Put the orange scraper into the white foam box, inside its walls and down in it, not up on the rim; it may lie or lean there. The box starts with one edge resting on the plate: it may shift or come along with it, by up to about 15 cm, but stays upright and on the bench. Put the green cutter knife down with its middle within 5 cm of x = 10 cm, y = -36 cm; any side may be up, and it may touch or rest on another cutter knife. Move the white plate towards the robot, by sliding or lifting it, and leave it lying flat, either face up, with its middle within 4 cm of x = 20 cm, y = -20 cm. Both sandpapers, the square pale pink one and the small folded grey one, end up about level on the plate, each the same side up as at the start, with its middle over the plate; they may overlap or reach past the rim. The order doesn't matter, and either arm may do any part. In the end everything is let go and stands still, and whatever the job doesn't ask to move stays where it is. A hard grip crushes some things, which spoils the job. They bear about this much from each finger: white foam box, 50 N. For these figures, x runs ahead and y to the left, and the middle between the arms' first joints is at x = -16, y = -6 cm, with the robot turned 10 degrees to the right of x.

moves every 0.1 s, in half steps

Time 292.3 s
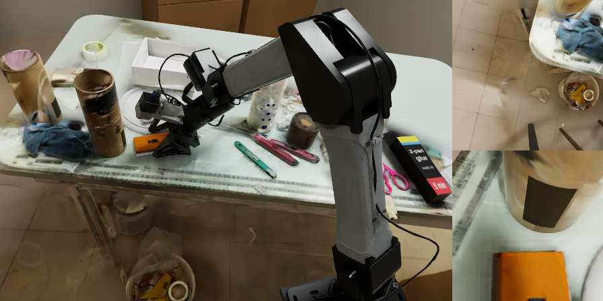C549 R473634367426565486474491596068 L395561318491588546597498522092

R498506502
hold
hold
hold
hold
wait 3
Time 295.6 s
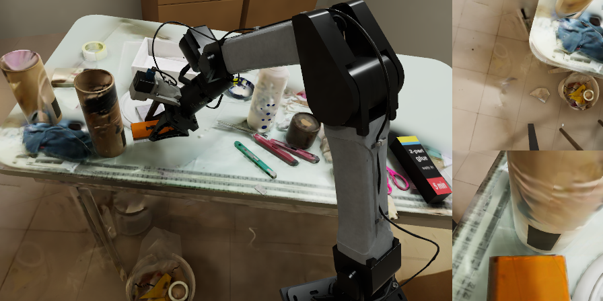C549 R472622366427566480471497596049 L395561318491588546597498522092

hold
hold
R506492512498506498490
R507480522497510495490
R519458552494522490490
R527440578491532486490
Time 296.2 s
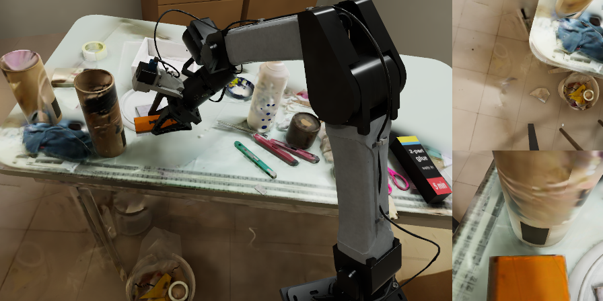C549 R474618369428567481475502597049 L395561318491588546597498522092

R539448591491538484490
R545466590493538484490
R550490579489536483490
R553508574486534482490
R552518576486536482490
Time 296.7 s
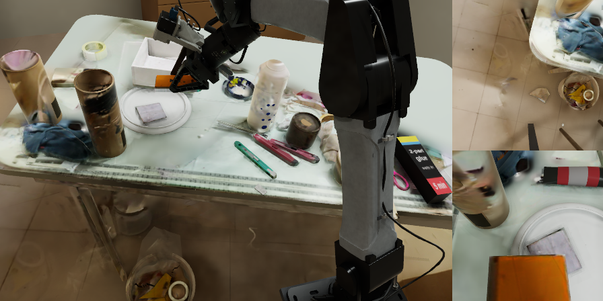C549 R483604384429570493495505600049 L395561318491588546597498522092

R551532573484534482490
R549538575480538481490
R545536580480544481490
R531538562483536484490
R521538560483540486490
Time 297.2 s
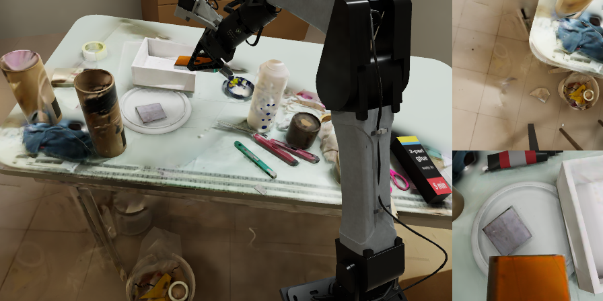C549 R492600399433574505519510598049 L395561318491588546597498522092

R514536563481544485490
R507536567478552487490
R504536571478556487490
R497538567478558491490
R488538563479560493490
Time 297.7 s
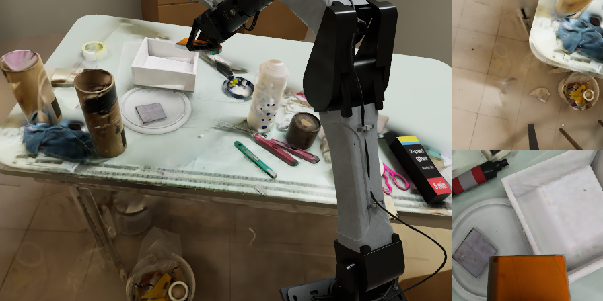C549 R492596411438576519546515587049 L395561318491588546597498522092

R481540557482562496490
R471538557486562499490
R459538552489560504490
R457540552490558508490
R460548548488560509490
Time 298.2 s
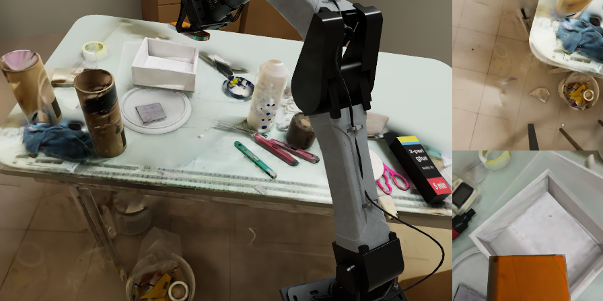C549 R486593421442572538571521568049 L395561318491588546597498522092

R462554549488560509490
R462564549487560511490
R462568549489560514490
R467580546487560513490
R471592545485560513490
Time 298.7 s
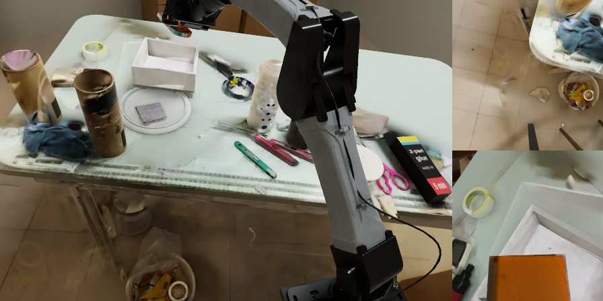C549 R478595429448566554584532543049 L395561318491588546597498522092

R474614541483560512490
R477624538483558512490
R488604526486546507490
R494604519485540503490
R498600516487534501490
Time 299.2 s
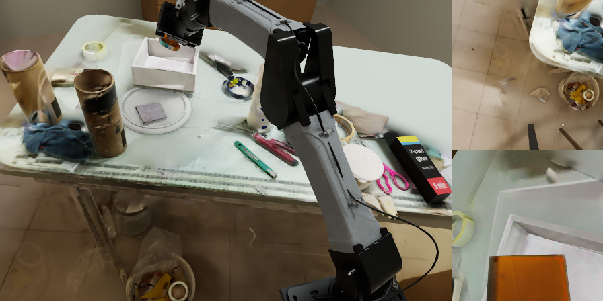C549 R475607434456566561589542518049 L395561318491588546597498522092

R496598516490530500490
R495594511490526498490
R494590507491522496490
R492578506493520496490
R494568507497518495490
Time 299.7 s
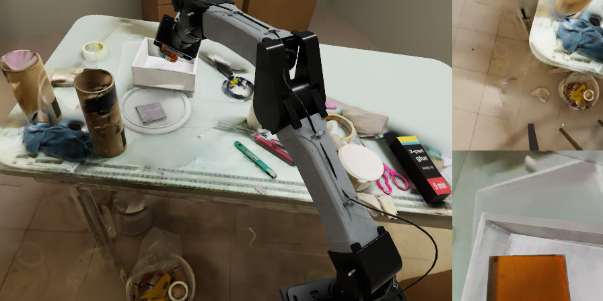C549 R474616435461569561589545507049 L395561318491588546597498522092

R494560507497516495490
R497562505497514495490
R497568503495514495490
R497572503495514493490
R497572503495512493490
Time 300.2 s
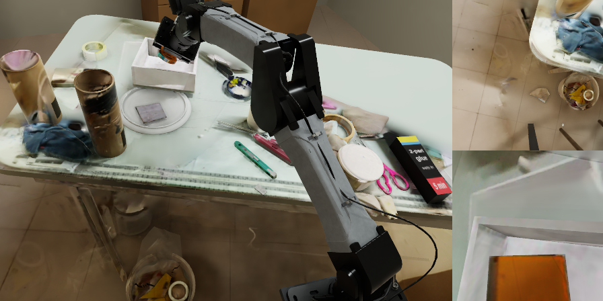C549 R474618435463569562589546502049 L395561318491588546597498522092

R496564501495510493514
R496554501497510493512
R496548501499508494508
R496552499498508491500
R498554500498508491500
